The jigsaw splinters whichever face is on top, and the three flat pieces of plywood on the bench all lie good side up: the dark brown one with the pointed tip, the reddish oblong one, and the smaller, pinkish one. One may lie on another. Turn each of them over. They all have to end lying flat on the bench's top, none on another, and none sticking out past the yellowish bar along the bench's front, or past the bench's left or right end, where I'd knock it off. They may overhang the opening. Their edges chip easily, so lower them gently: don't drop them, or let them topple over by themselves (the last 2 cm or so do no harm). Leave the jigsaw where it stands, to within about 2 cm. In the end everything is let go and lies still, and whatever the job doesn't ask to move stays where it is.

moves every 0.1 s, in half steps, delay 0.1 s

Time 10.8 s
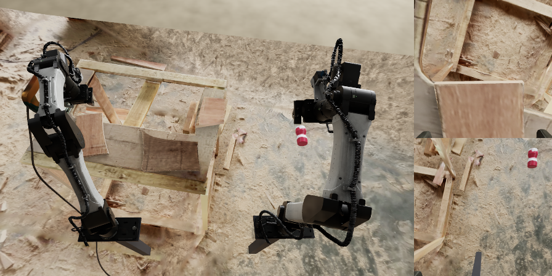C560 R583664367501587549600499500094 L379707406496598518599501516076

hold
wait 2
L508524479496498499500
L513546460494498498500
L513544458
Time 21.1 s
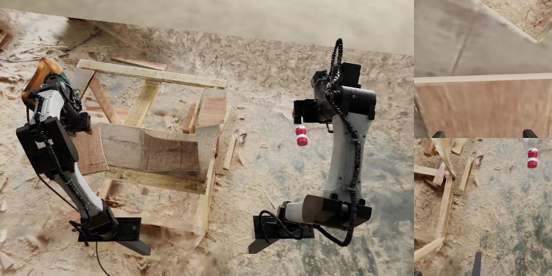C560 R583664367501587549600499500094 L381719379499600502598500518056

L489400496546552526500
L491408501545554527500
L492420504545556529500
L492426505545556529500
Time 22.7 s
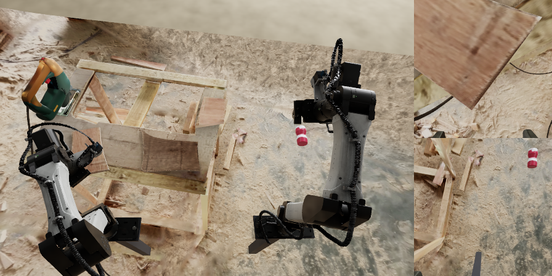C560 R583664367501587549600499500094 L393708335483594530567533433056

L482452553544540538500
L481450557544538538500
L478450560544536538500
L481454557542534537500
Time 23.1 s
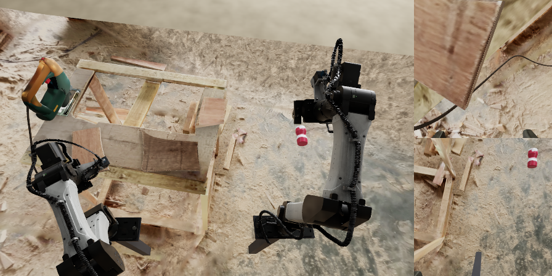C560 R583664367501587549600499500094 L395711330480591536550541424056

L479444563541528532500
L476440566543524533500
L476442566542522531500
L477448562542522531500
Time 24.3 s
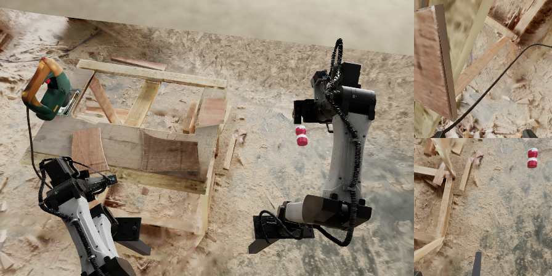C560 R583664367501587549600499500094 L397717326476588541526547416056

L474428571542508520500
L471432566540506519500
L471436560536504518500
L472442552532502518500
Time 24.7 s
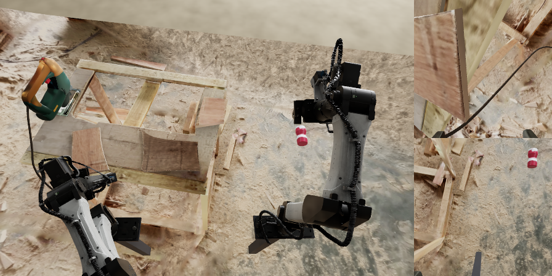C560 R583664367501587549600499500094 L397715329476585547524552418056

L474448542526502516500
L477460532519500513500
L483472523514500509500
L487484517508500507500
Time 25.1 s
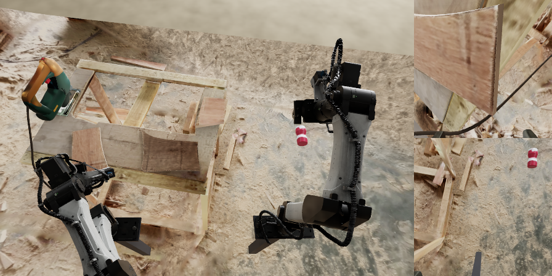C560 R583664367501587549600499500094 L395710333472578555520561423056

L490492509505500504500
L494498504
hold
L499504497
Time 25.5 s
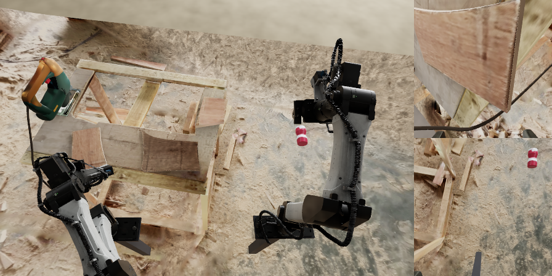C560 R583664367501587549600499500094 L394708335470575559518565426056

L501506496
L501506496
L501506496
L501506496
L501506496
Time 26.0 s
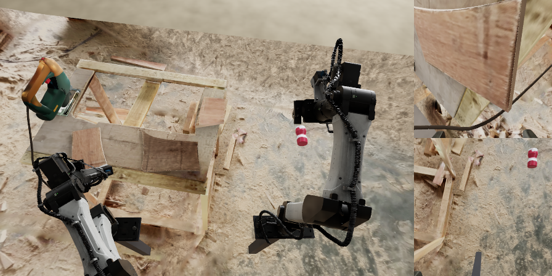C560 R583664367501587549600499500094 L393708335470575559518565426056

L503506499
L503506499
L496504516495484490520
L491504531494470481520
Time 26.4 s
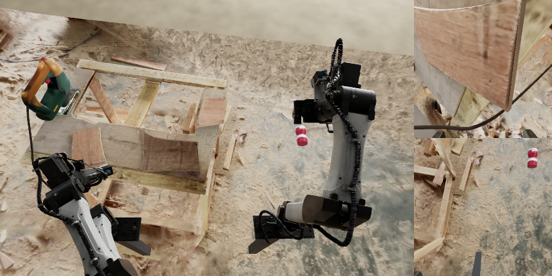C560 R583664367501587549600499500094 L393708335471576558519564426061

L483498547496456477510
L467484554501442479500
L460476556506436483500
L460474556508434484500
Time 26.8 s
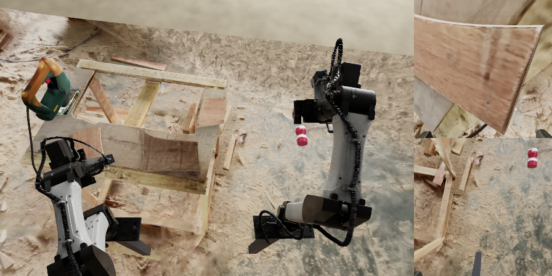C560 R583664367501587549600499500094 L394711342476584548537554424075

L462476556506436483500
L465476555507436481500
L466480556505436481500
L471480555505438481500
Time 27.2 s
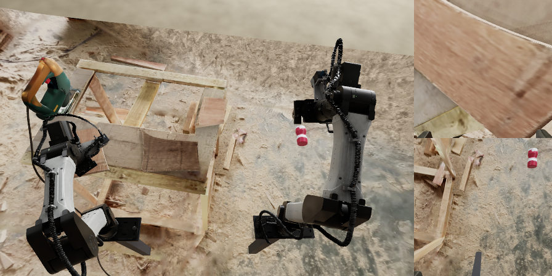C560 R583664367501587549600499500094 L391710351476589539563545436075

L473482554503440480500
L477486549501440479500
L480492542498440478500
L484496539494442476500
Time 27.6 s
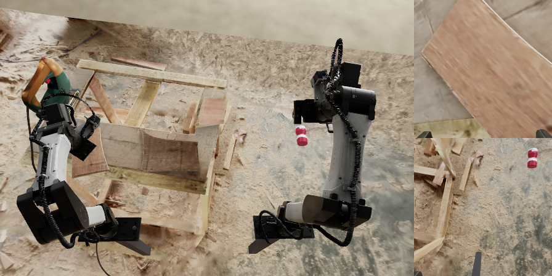C560 R583664367501587549600499500094 L387708363477591535582537457075

L485498535490442475500
L487498534491442473500
L491498531489444472500
L493500530490444471500
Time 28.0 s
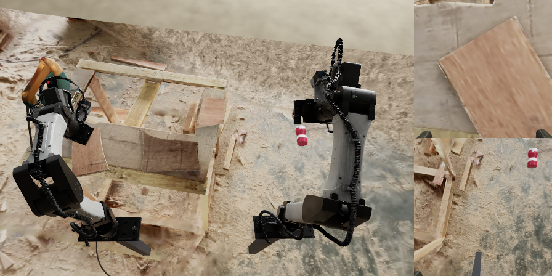C560 R583664367501587549600499500094 L383707373480594528594527479075

L502504511489458477500
L505506508489462477500
L505506504489464477500
L500504511491464478500
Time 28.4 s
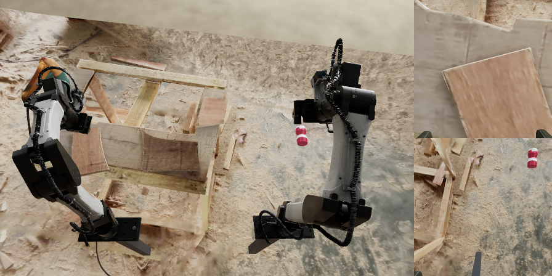C560 R583664367501587549600499500094 L382706379485596524599517497075

L502506501491472484500
L504506495488476485500
L504504495488478485500
L502504501490478486500
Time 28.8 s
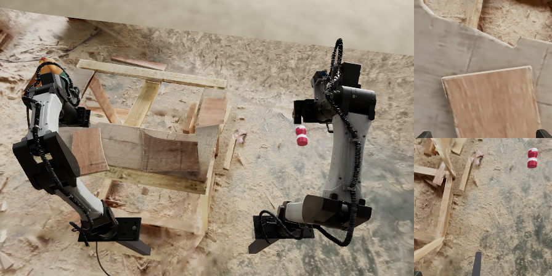C560 R583664367501587549600499500094 L381706383488597522599510509075

L501506498490478486500
L501508496488478485500
L501506498488478485500
L503506493489484490500
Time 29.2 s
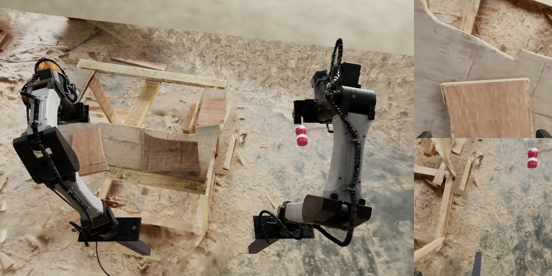C560 R583664367501587549600499500094 L380706387492597521598505517075

L506508485488488491500
L508508479489492494500
L507506481489492494500
L506506483491494497500
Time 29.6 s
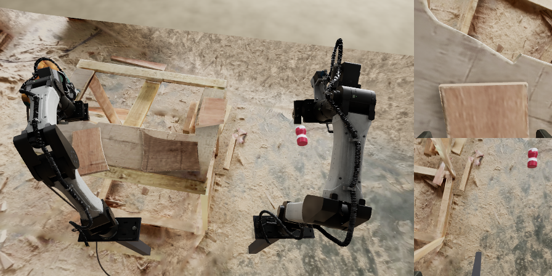C560 R583664367501587549600499500094 L380706387493598520598502521075

L504506482491494497500
L503506486493496497500
L502504490494498498500
L500502496
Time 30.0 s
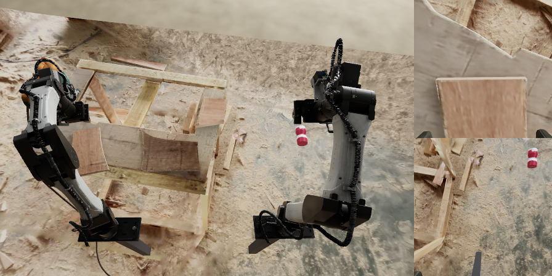C560 R583664367501587549600499500094 L381707386495598518597501522075

hold
hold
hold
hold
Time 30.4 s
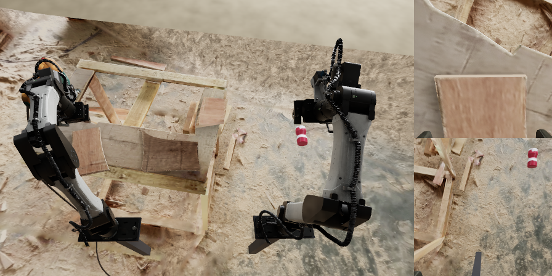C560 R583664367501587549600499500094 L381707385495599516597501523075

L495514513494500500500
L493528525488500498500
L491542537484498498500
L493548536480500497500
L493542531479500499500
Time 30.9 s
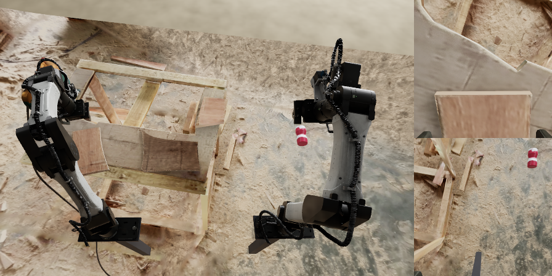C560 R583664367501587549600499500094 L379711390497599512597500524075

L495538530479500499500
L502538518483500500500
L504542506487502501500
L507540492489502502500
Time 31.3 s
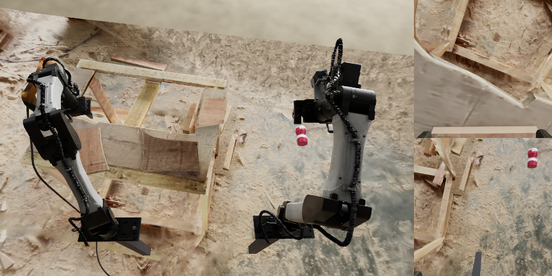C560 R583664367501587549600499500094 L377718397499600505597499525075

L505536493492502504500
L505538491494502504500
L505540491494502504500
L503534493496502505500
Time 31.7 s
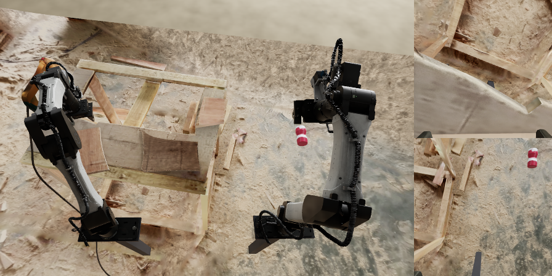C560 R583664367501587549600499500094 L377721395501600502597499525075

L502526494500502506500
L504520489500502506500
L504512482502504507500
L504500482504504508500
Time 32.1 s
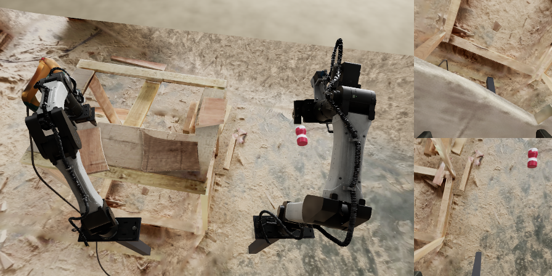C560 R583664367501587549600499500094 L378726393501600500597499525075

L505498476504502506500
L507498470500504504500
L510498467
L510498472499504504500
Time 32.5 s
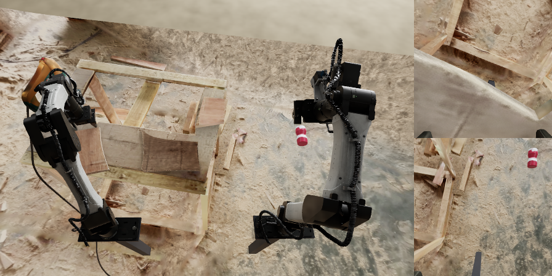C560 R583664367501587549600499500094 L378726392500600503597500525075

L513498466495504502500
L513498460493504502500
L514498456493504502500
L516498452493504502500
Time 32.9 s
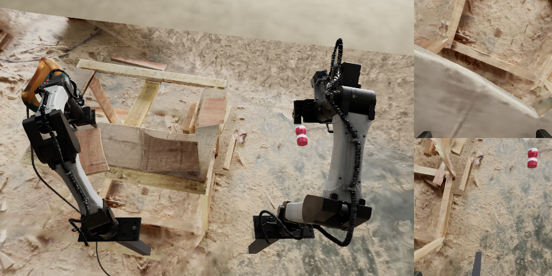C560 R583664367501587549600499500094 L379726391499600505597500525075

L515498454491502501500
L510498461491502501500
L510498467493502502500
L509498469493502502500
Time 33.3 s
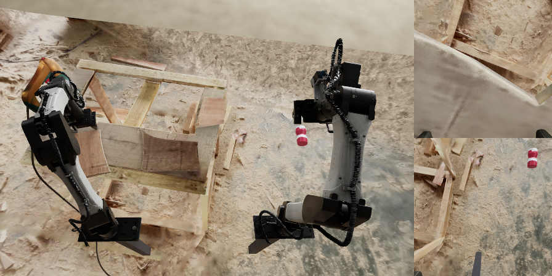C560 R583664367501587549600499500094 L380726389499600505597500524075

L509498469493502502500
L507498469491502501500
L509498469491502501500
L507498470491502501500
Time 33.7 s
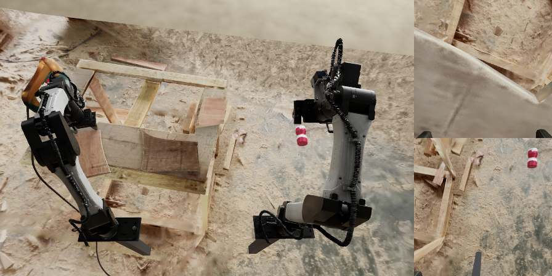C560 R583664367501587549600499500094 L380726389499600505597500524075

L506498477491502501500
L504500482494502500500
L502498488
L501498492
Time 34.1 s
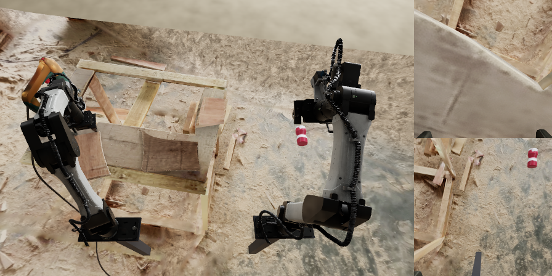C560 R583664367501587549600499500094 L380726386498600503597501524075

L502498494
L500498500
hold
L500498504
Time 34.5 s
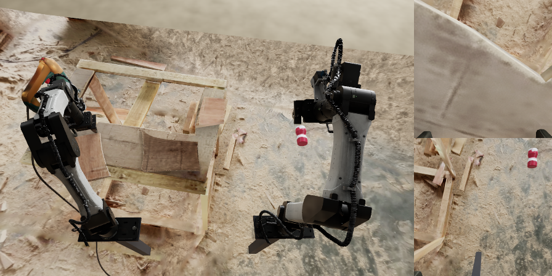C560 R583664367501587549600499500094 L381726385499600501597501524075

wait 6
L498492512
L494484521
L494458528
L490442533
L493440508509514503480
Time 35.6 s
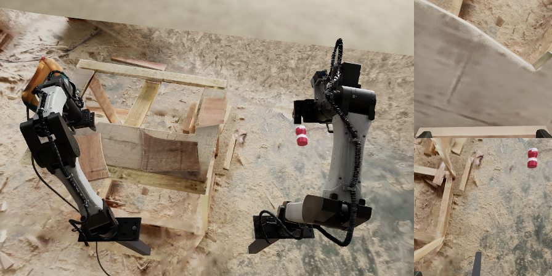C560 R583664367501587549600499500094 L380720386498600501597501523075

L496448477511528504480
L501448451515540506490
L500430449524544509500
L496426454529546513500
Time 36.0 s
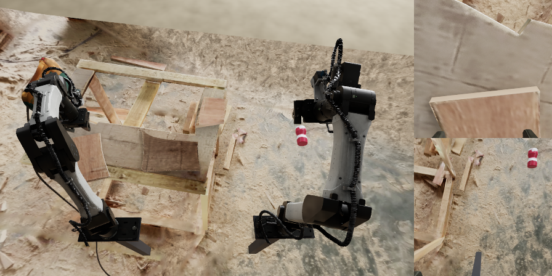C560 R583664367501587549600499500094 L381712380498600503600502509056

L498438459530550516500
L502454465530550516500
L503462469530552517500
L505464476534552519500
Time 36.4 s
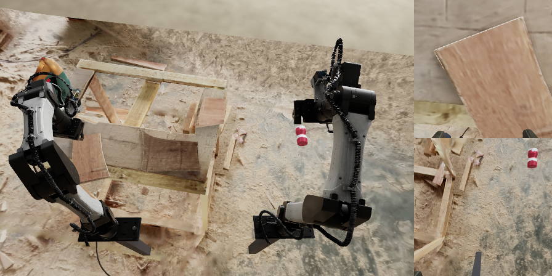C560 R583664367501587549600499500094 L383703365494599510599508486056

L505466481535552520500
L506472483535552521500
L507476486534550523500
L508482490533550525500
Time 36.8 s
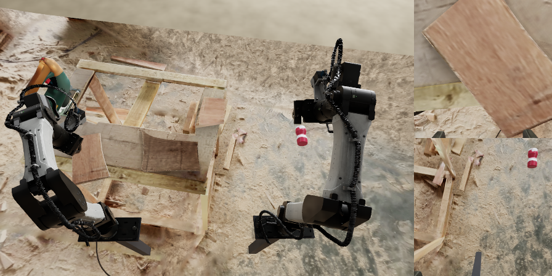C560 R583664367501587549600499500094 L386699353490597520591517463056

L508486490533550527500
L507490494532550529500
L506492496531550531500
L506496500531550533500
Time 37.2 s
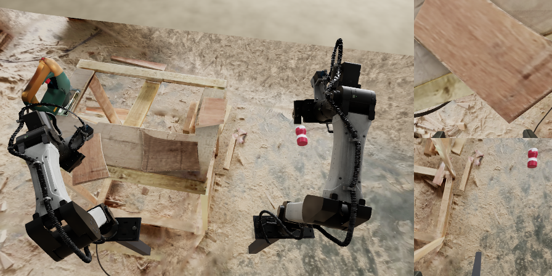C560 R583664367501587549600499500094 L390700343485594529577530444056

L506498502531548533500
L504502506530548535500
L504504508529546536500
L498496523526536527500
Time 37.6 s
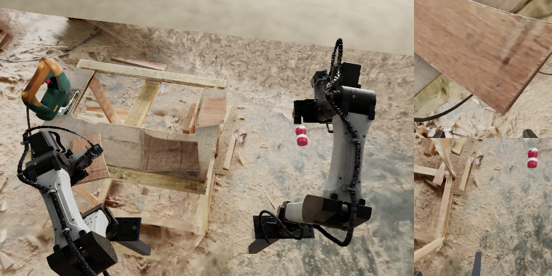C560 R583664367501587549600499500094 L393704335480590538558542430056

L494494528524532526500
L493492531524530526500
L494500528523528525500
L491490531523522519500
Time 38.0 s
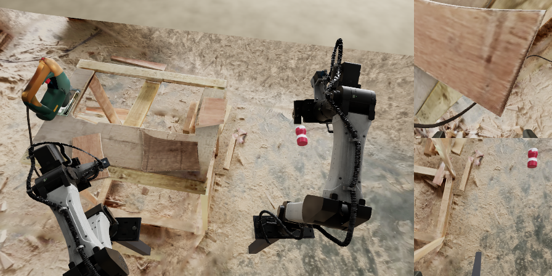C560 R583664367501587549600499500094 L395708331477587543541549423056

L487482536525518520500
L488484538523518517500
L491488535523518519500
L489486534523516519500
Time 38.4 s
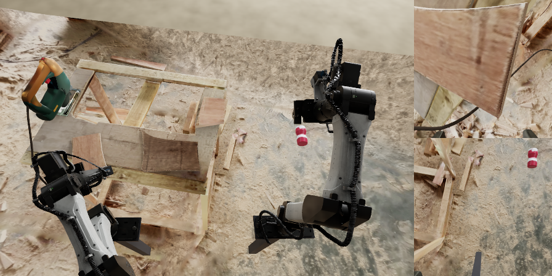C560 R583664367501587549600499500094 L396710329474584547530553421056

L489486534525516520500
L487484534523514517500
L486478537523510513500
L485472539522508510500
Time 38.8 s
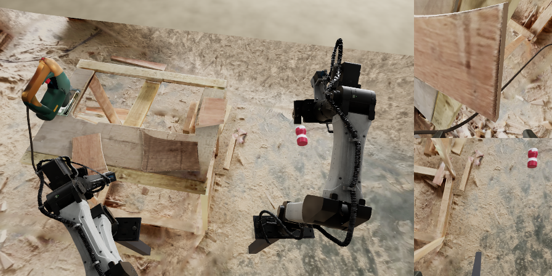C560 R583664367501587549600499500094 L396712328473583549522555420056

L487470542522506508500
L487470542523504506500
L487472542523504506500
L487472542524502505500
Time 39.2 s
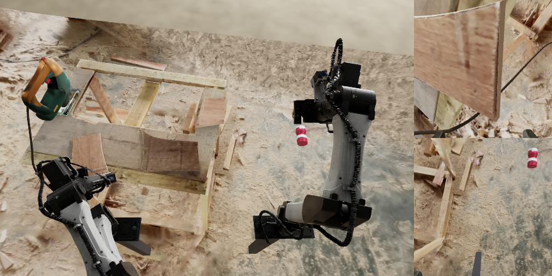C560 R583664367501587549600499500094 L396712328472582550520556419056

L486474537521502506500
L486476531518502504500
L487480523513500505500
L490486515509498503500
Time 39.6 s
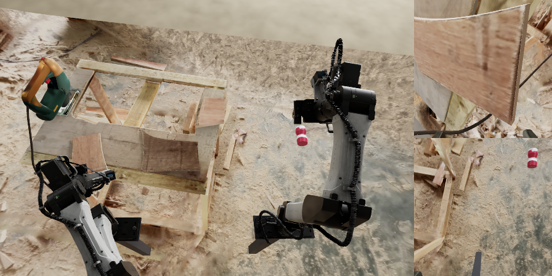C560 R583664367501587549600499500094 L396710332472578556518561423056

L494492511
L496496505
hold
hold
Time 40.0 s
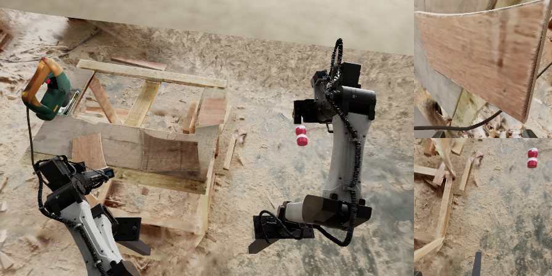C560 R583664367501587549600499500094 L394708334471576559517564425056

hold
hold
hold
hold
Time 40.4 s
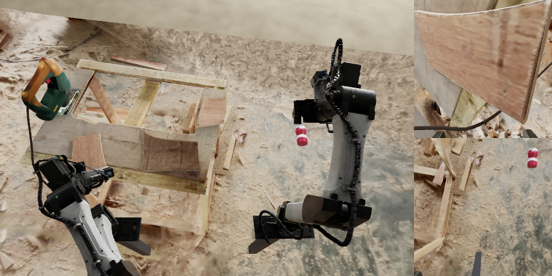C560 R583664367501587549600499500094 L394708334471576558518564426056

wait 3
L504530501511502504500
L507558505525504507500
L506572502529504509500
L497554507532504512500
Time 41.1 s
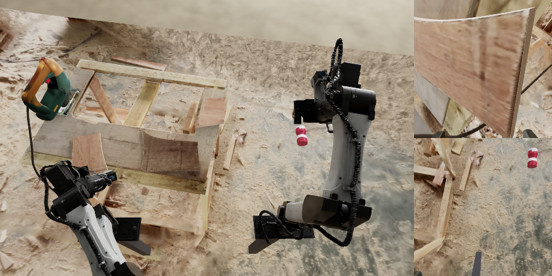C560 R583664367501587549600499500094 L395717332470574560519567428056

L486522527527506514500
L479508539522506517500
L480498548520508516500
L481498551521506512500
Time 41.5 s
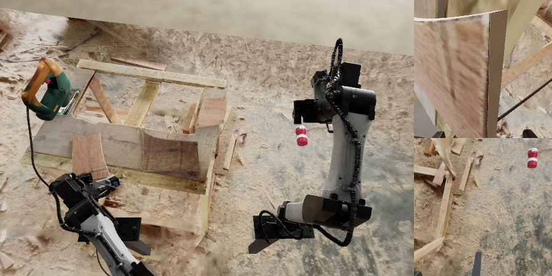C560 R583664367501587549600499500094 L393725334467566567517574435056

L487496534513502505491
L493490519508500501491
L496474511506498502492
L500466506506500502500
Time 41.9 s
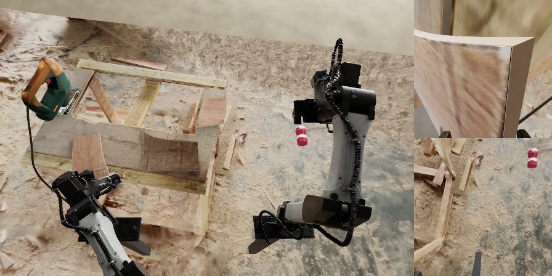C560 R583664367501587549600499500094 L393727338469564570516576437047

L497446507509500505493
L492428505511498506494
L492420510511498506492
L493416514512500507495
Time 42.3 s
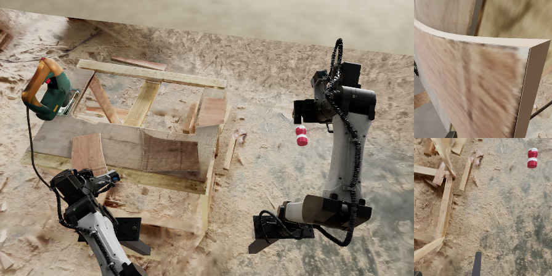C560 R583664367501587549600499500094 L393722339469562572515578439038

L493414519516500508493
L490412520520498510495
L491412524522500510492
L488410527524498511495
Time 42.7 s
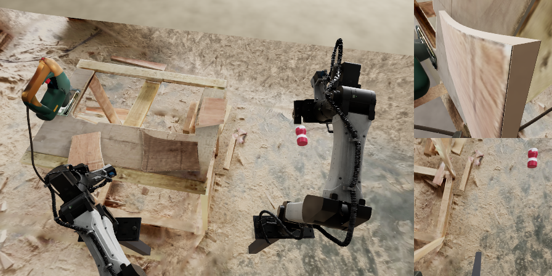C560 R583664367501587549600499500094 L392713341468558575514581443029

L490420526522498510500
L491428524520500510500
L490446515518498509491
L492458510514498507491
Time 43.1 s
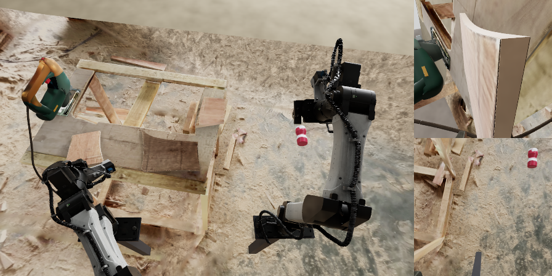C560 R583664367501587549600499500094 L393708343468555578514583447024

L492462505514498509479
L492466504514498509483
L493470502512498509490
L498488495503498503492
